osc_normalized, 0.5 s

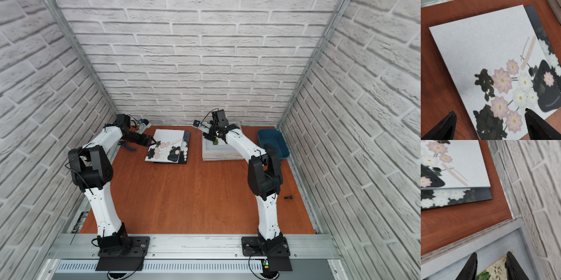R 532 -32 172, 57 51 -64, 82 -32 47, 33. L 518 304 95, 40 -42 -81, -45 -86 23, 76. Camera -45 -57 802, 63 -1 -78, 0 -100 1

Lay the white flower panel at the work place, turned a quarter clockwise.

[-0.003, 0.349, -0.021, -0.206, -0.208, 0.267, 0.32, -0.004, 0.071, -0.077, -0.002, 0.021, -0.010, -0.59]
